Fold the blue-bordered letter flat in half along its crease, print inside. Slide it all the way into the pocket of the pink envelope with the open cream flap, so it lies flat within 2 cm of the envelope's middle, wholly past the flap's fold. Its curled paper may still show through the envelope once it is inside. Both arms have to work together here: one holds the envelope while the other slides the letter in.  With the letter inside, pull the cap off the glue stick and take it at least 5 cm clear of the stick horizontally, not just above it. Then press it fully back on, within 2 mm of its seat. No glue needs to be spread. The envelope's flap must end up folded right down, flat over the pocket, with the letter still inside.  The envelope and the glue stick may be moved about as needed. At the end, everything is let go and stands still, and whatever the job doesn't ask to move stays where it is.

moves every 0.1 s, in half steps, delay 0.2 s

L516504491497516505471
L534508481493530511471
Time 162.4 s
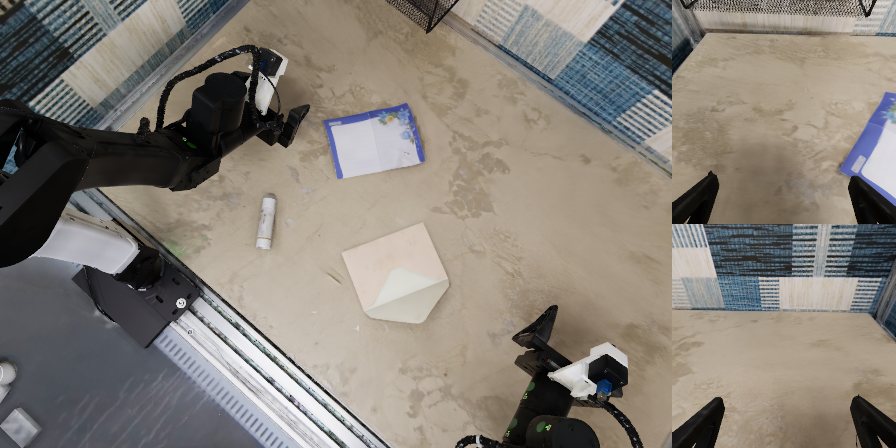C577 R589665249559518579580499440093 L473678347551549571582498443093

L550510476492544515484
L561506477493550516500
L566506475493556519500
L565512468491556521500
L564514464490558519500
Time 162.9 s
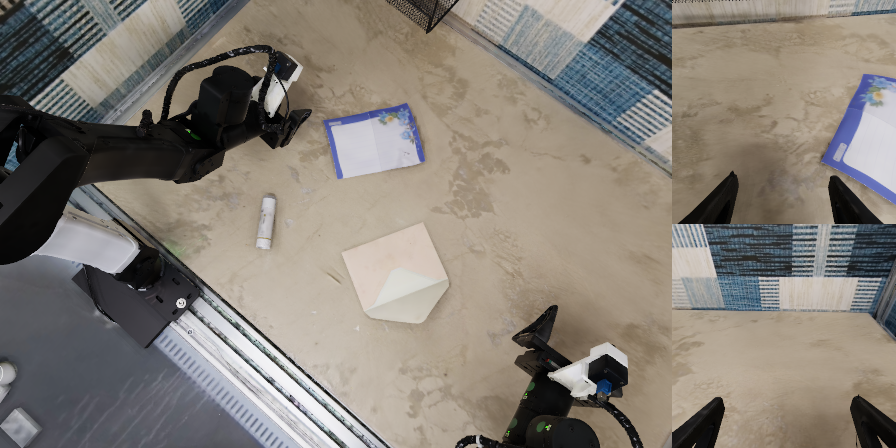C577 R589665249559518579580499440093 L479680344559556558570500428065

L564516458488560520500
L562516458488560520500
L560514457488560520500
L556514455489558518500
L547514457489552518500
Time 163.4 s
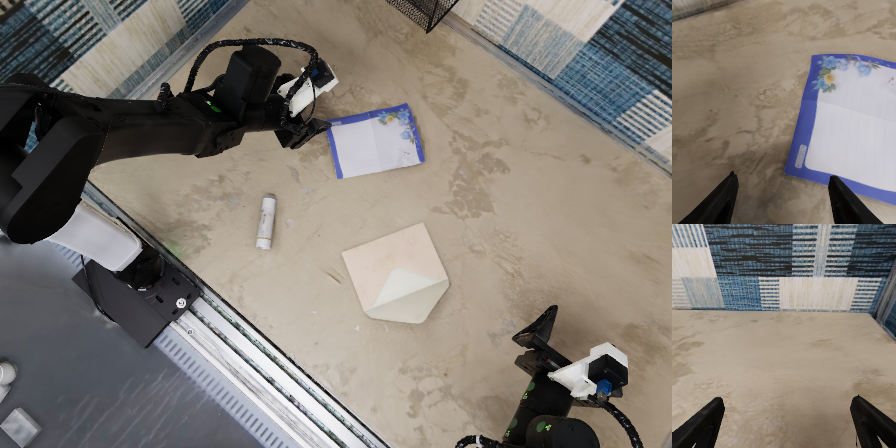C577 R589665249559518579580499440093 L490682340566567534543503410065

L537514460489544515500
L525508468491532511500
L521506472491528508500
L520504475492526506500
L525502476494526505500
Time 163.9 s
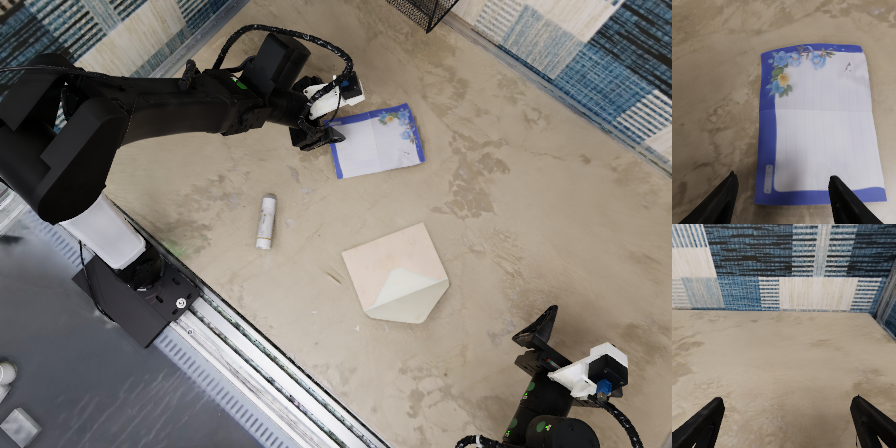C577 R589665249559518579580499440093 L496684336565574516522501403065

L525500476493524504500
L525500476493524504500
L524500479493524504500
L518498482494520502500
L513498484494514502500
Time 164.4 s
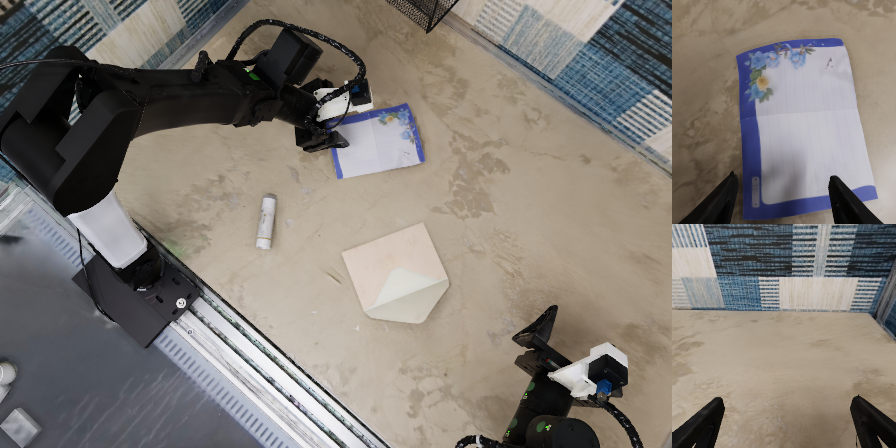C577 R589665249559518579580499440093 L499685334564577507511500401065

L508496485494510500500
L510496487494508500500
L511494488496508498500
L512494490496508498500
L511494491496506498500
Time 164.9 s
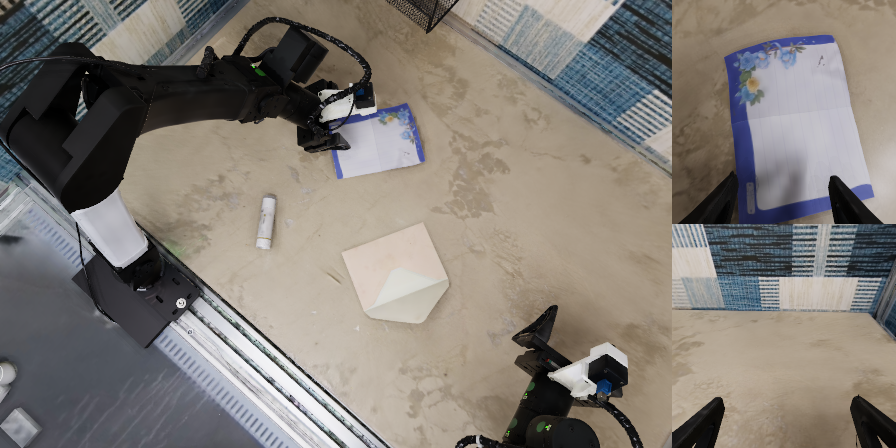C577 R589665249559518579580499440093 L500685334563578504508499400065

L505498493
L502500496
hold
hold
hold
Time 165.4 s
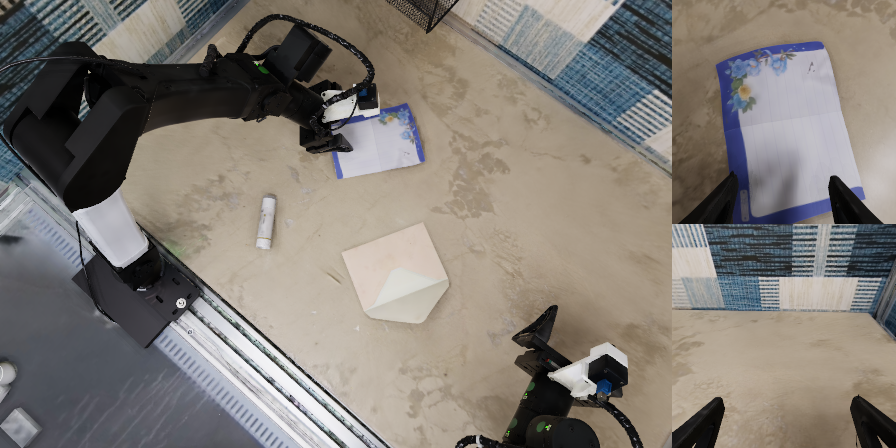C577 R589665249559518579580499440093 L501685332563578501505497400065

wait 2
L506526495
L511552488
L509556489
L499552493
L496534501
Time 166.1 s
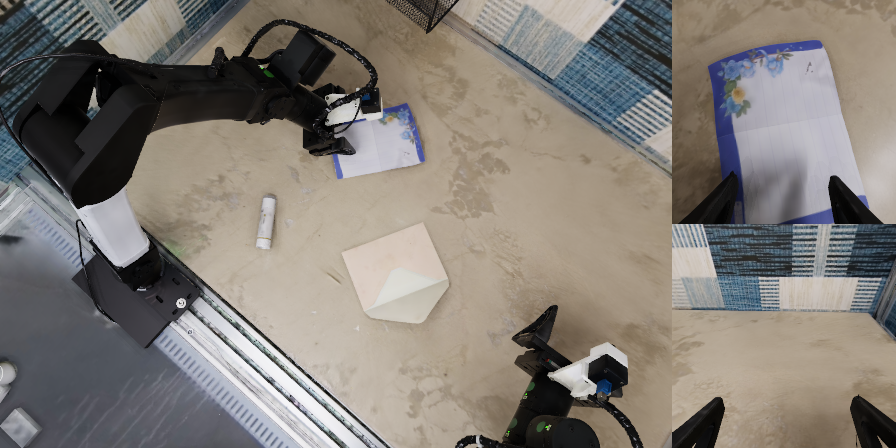C577 R589665249559518579580499440093 L503690331563578499503496400065

L495526507503494497500
L492522497502492499500
L486520486500490500500
L482516473501488502500
L478514461498486504500
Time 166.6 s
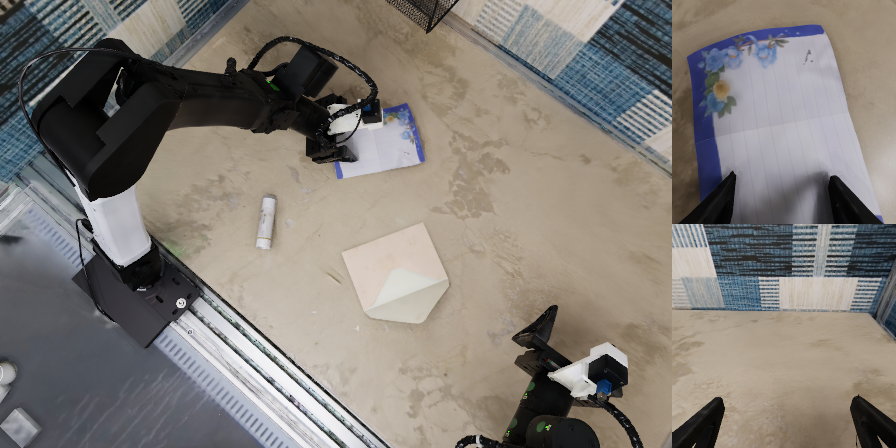C577 R589665249559518579580499440093 L504693331565576500503498400065

L470514444498482507500
L465514438497478508500
L462514437497474508500
L461512442497472508500
L462512446498470507500
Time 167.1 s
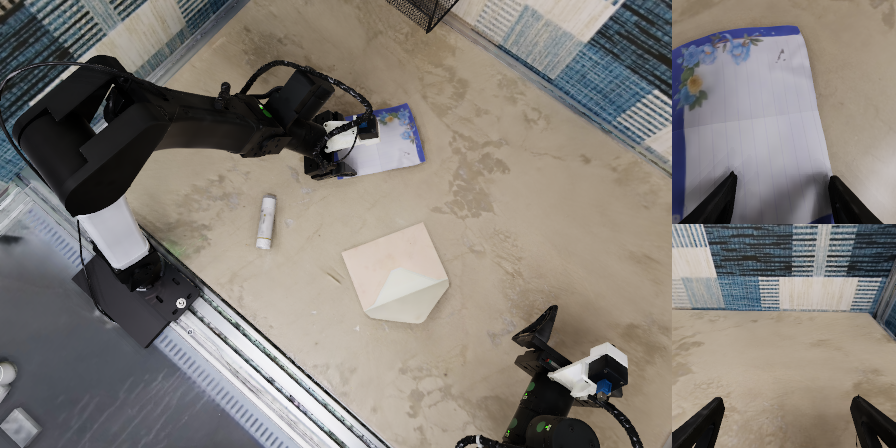C577 R589665249559518579580499440093 L503693322566575504508498400065

L460510447498468507500
L461510454498470507500
L463510463498470507500
L467508473498472504500
L470508486498478504500
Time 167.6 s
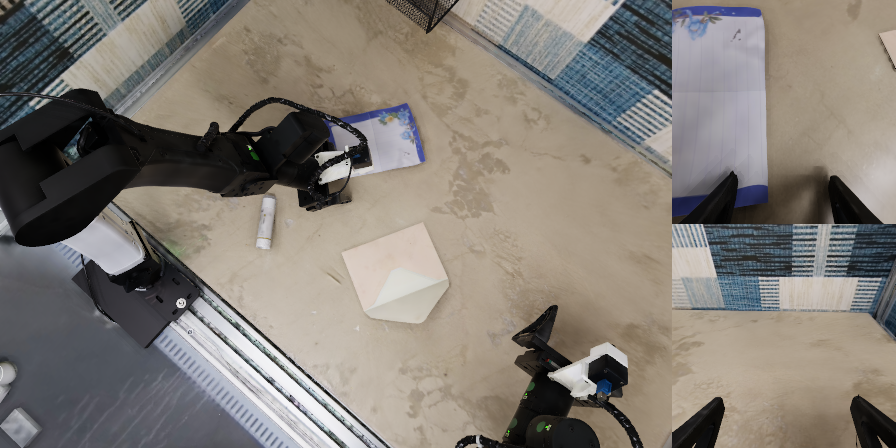C577 R589665249559518579580499440093 L499693309564576511519498402065

L471508491500480503500
L471508491501482504500
L473508486501482504500
L474504488503484503500
L475504490503482503500
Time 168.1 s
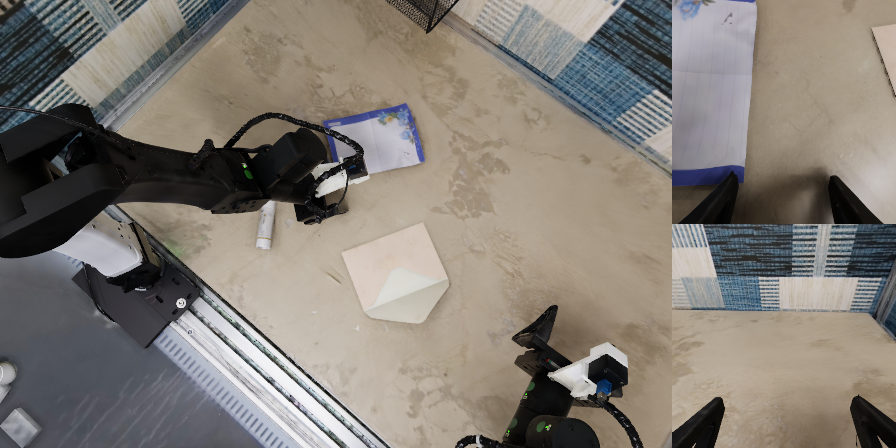C577 R589665249559518579580499440093 L498693304563577514525497403065

L474504491503484503500
L476504497503484503500
L479504503503486503500
L480504507504488502500
L480504507504490502500
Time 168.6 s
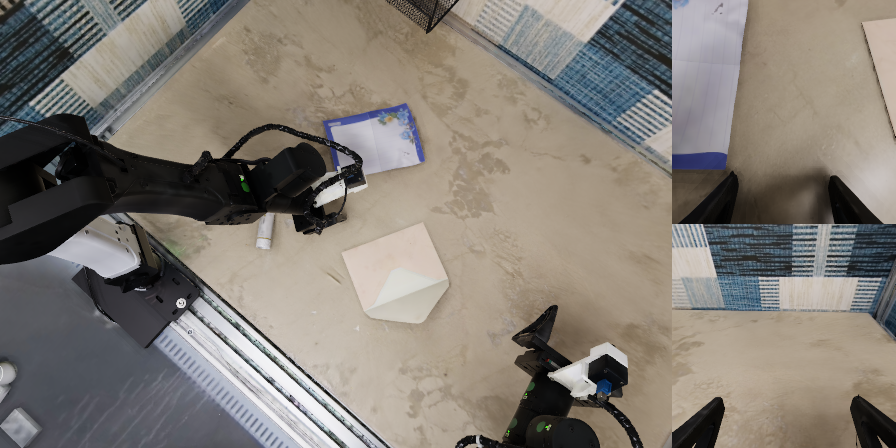C577 R589665249559518579580499440093 L497693301562577516529497404065

L480504507504490502500
L480504507503490500500
L484504506501492502500
L488504505
L494502505
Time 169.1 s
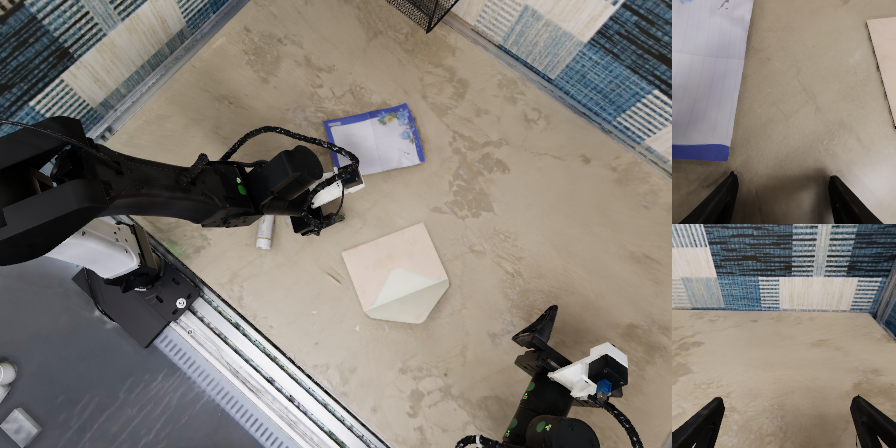C577 R589665249559518579580499440093 L495693301561577518531497405065

L494502502
L496502501
L496502501
hold
hold
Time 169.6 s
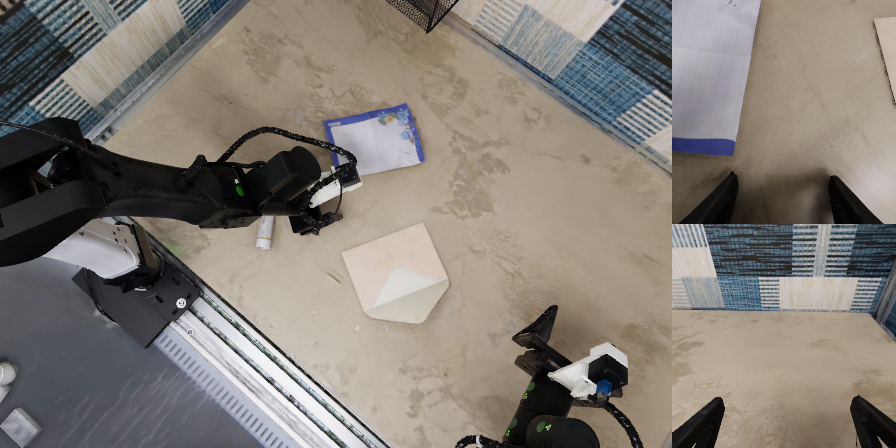C577 R589665249559518579580499440093 L495693302561577520533498406065

hold
L497502497
hold
L509458511
L518416524
L536410551495500504500
L554422572492502506500
L548460575485506516500
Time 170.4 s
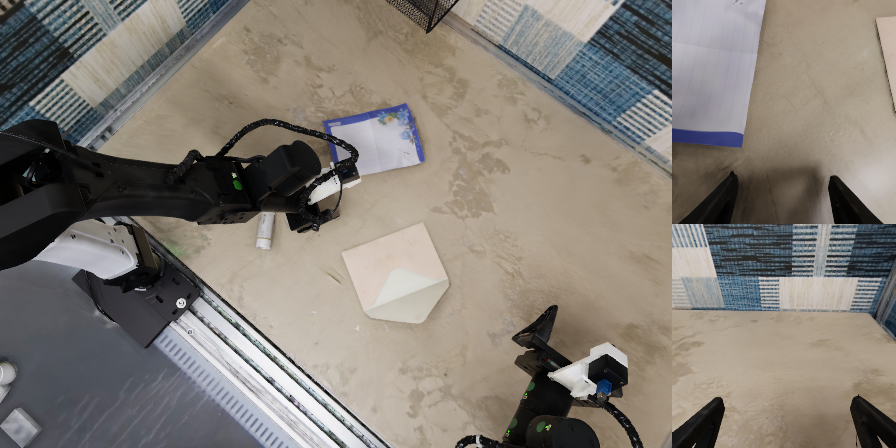C577 R589665249559518579580499440093 L496686305559578520535498406065

L525496542483508517500
L523504536482510518500
L528502542480510517500
L549492566480510517500
L538490554485508510500
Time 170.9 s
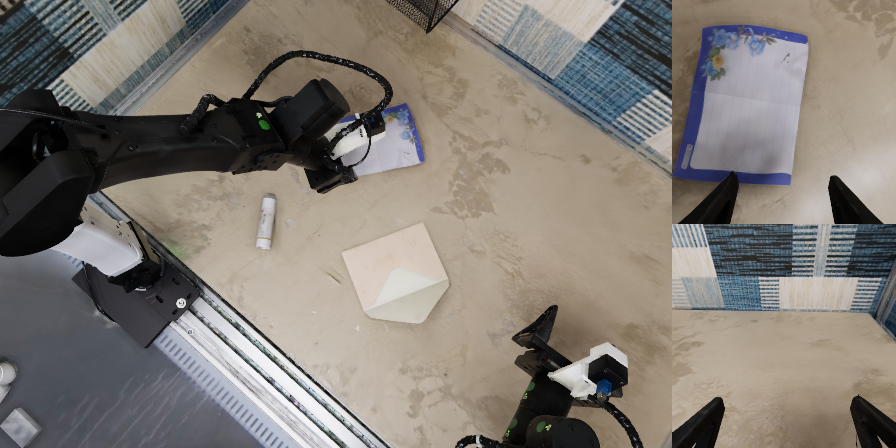C577 R589665249559518579580499440093 L502681318550586513536494407065

L533494548482508513500
L530500545479510515500
L543500566477508517500
L529500549482506513500
L524506543479508515500
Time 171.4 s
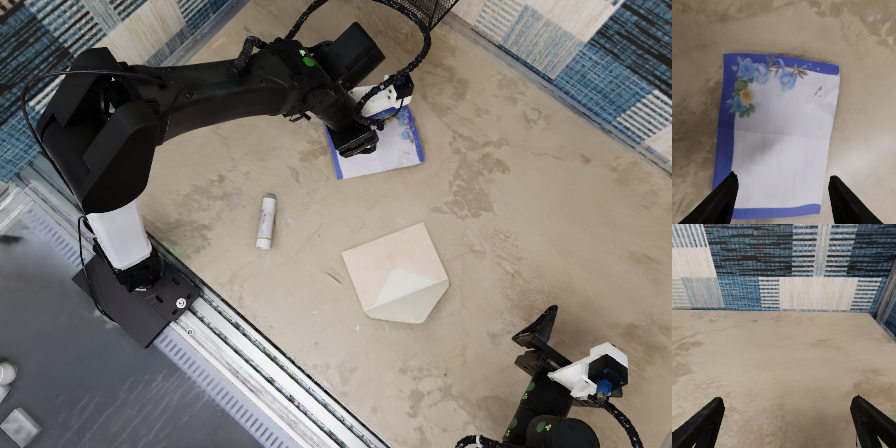C577 R589665249559518579580499440093 L510679333542591505536489407065

L524512540476508518500
L535516554476508518500
L516536531480506514500
L494550500483506511500
L487552479485506507500
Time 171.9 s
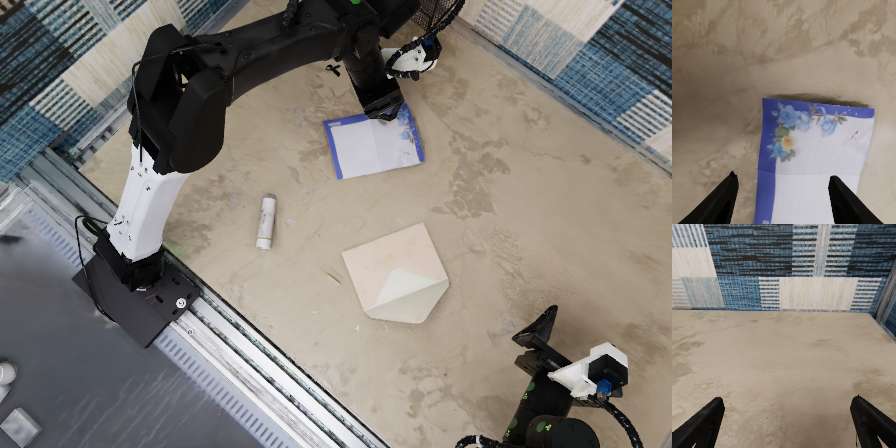C577 R589665249559518579580499440093 L518680347534594498537485408065

L497548484490504501500
L505542490493504498500
L509538495495504497500
L514532501496504495500
L514534498496504495500
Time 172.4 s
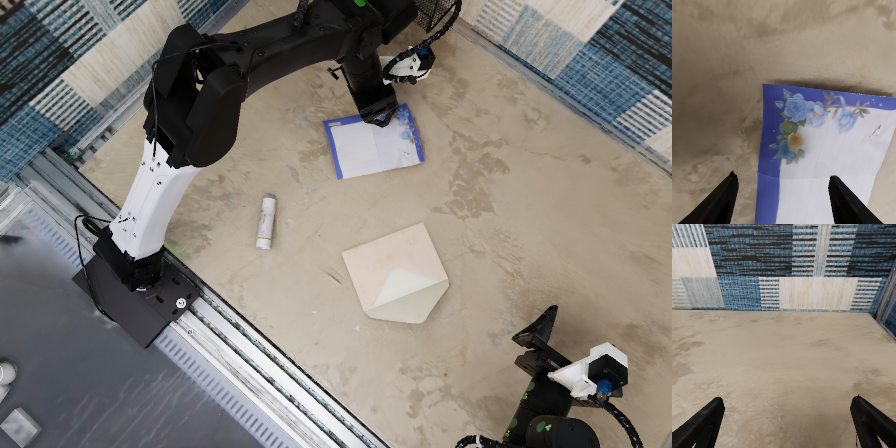C577 R589665249559518579580499440093 L514686344529595493537482409065

L512534498496504495500
L510536497496504495500
L512534495496504495500
L512534498496502495500
L512528498496502495500
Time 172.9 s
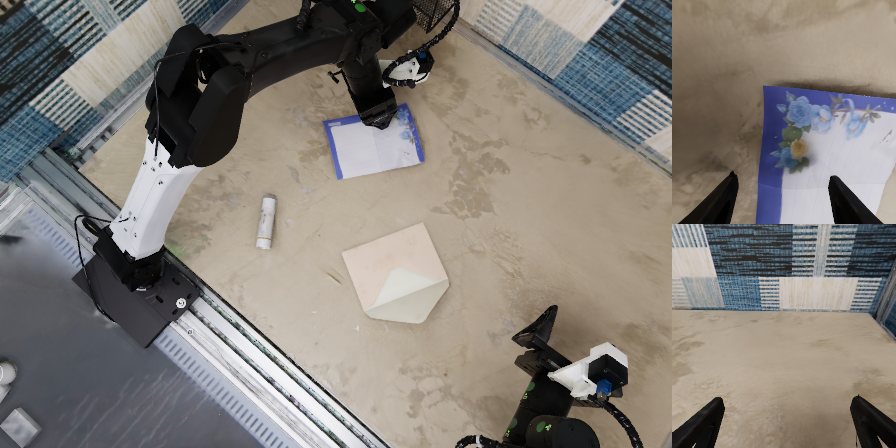C577 R589665249559518579580499440093 L514689344529595493537482409065

L512526498496502495500
L512522498496502495500
L510520497495502497500
L512520495495504497500
L510520497495504497500
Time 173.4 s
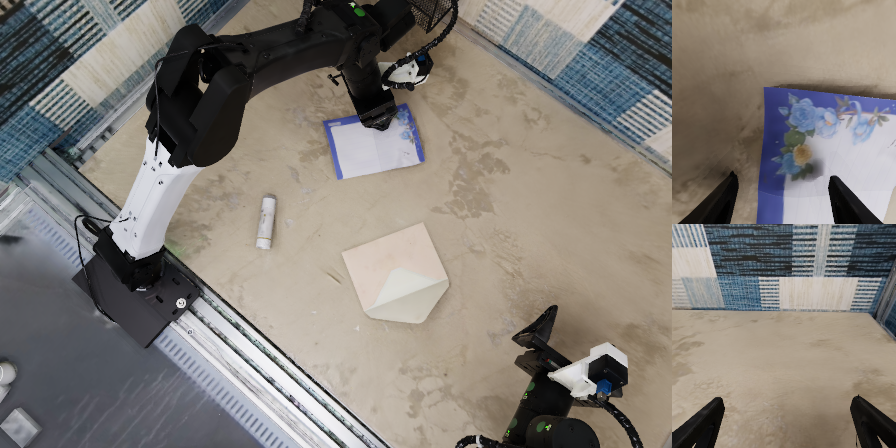C577 R589665249559518579580499440093 L514690344530595494537482409065

L510514497
L510510499
L510510499
L508510501
L504510499
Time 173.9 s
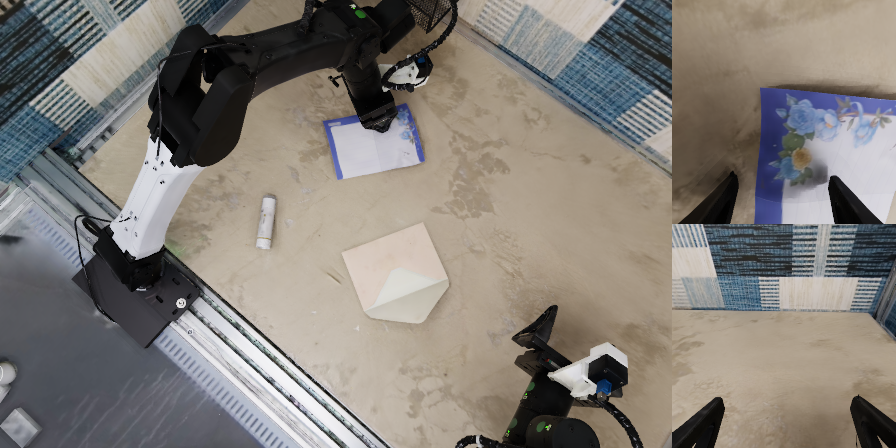C577 R589665249559518579580499440093 L515692344531595492536481409065

L502510499
L499510498
L499510498
L499510498
L499510498
L499510498
L499510498
L499510498
L499510498
L502508490
L506508479
L505508469
L504508462
L500508448
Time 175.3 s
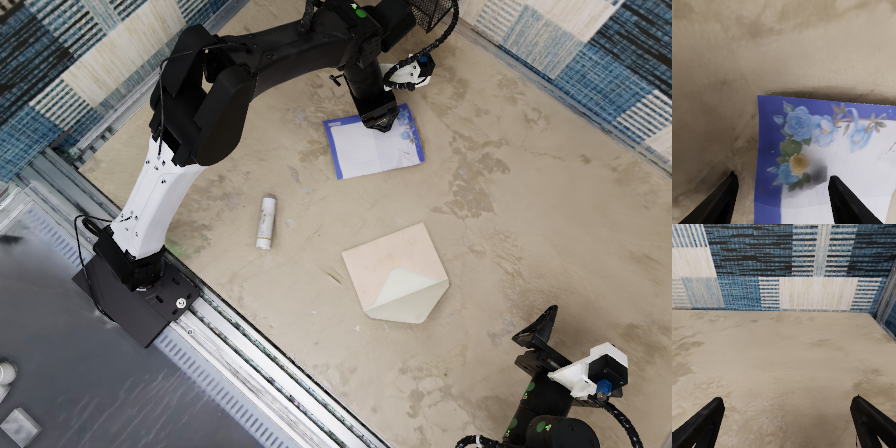C577 R589665249559518579580499440093 L516691344532594492535480408065

L495506433
L489506420494500505500
L484504414492500506500
L479504410489498509500
L472502411488498510500
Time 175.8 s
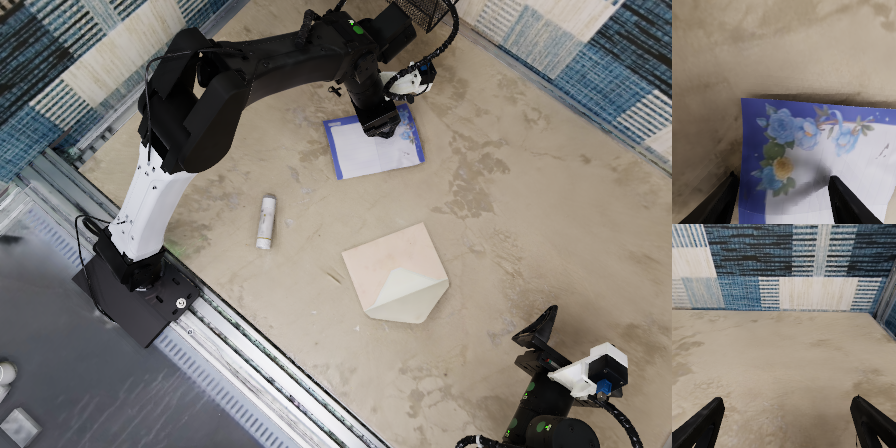C577 R589665249559518579580499440093 L517692339536593497534484407065

L472502427488498510500
L467502431486496512500
L465502435486496512500
L464502433488496513500
L465502435488498513500
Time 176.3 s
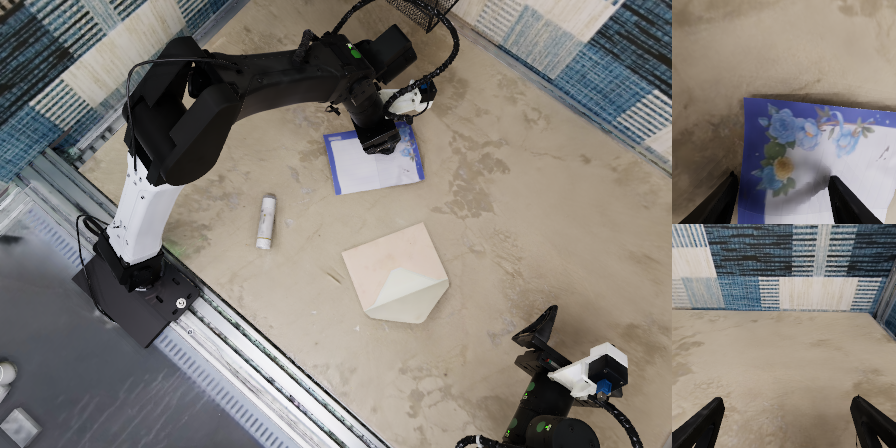C577 R589665249559518579580499440093 L517692332537593497533484407065

L464502439488498513500
L462502443488498513500
L459500443488498513500
L458502441487498516500
L459502446487498516500
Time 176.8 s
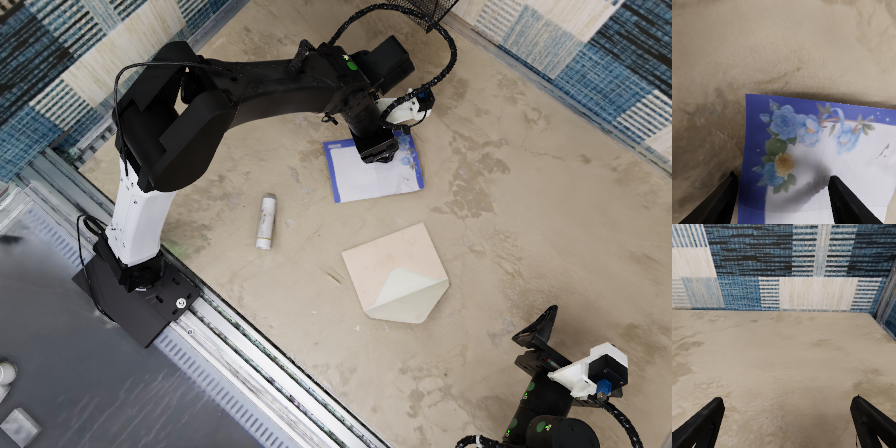C577 R589665249559518579580499440093 L517692328538592497533483407065

L461502452487498516500
L461502457489496515500
L461502457489496515500
L461502457487496516500
L462502459487498516500
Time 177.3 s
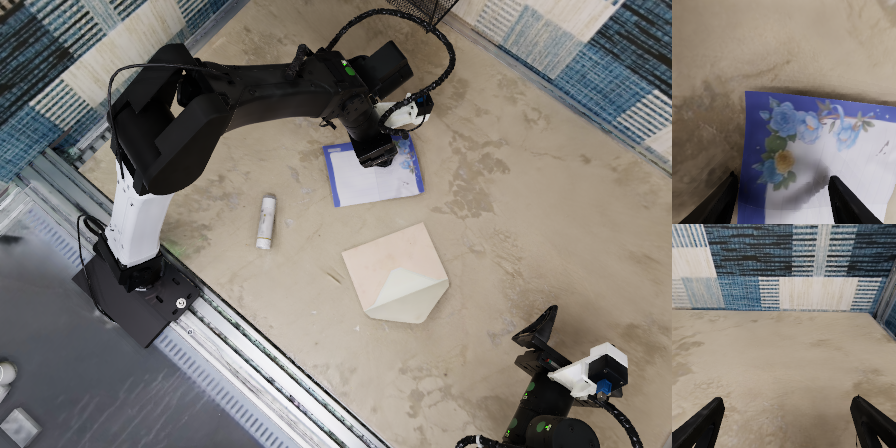C577 R589665249559518579580499440093 L516692327538592497533483407065

L465502465489498515500
L469502473490498513500
L476502484493498511500
L479502491497498508500
L484502493497498508500
